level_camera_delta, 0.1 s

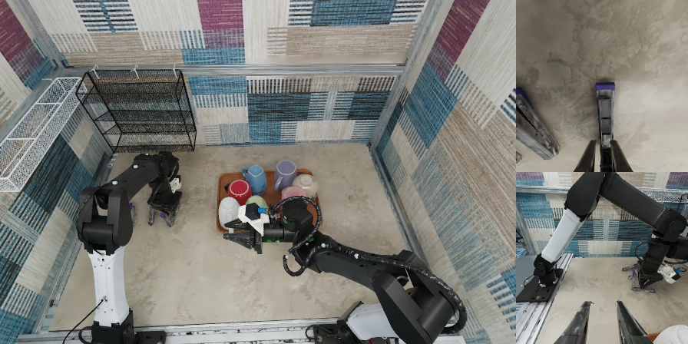R -86 653 340, -100 6 4, 4 0 100, 28. L -326 852 517, -2 100 -9, 99 1 -14, 16. Camera 883, -1 77 64, 100 2 0

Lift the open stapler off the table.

R500500500500500500501 L500483504504500500499
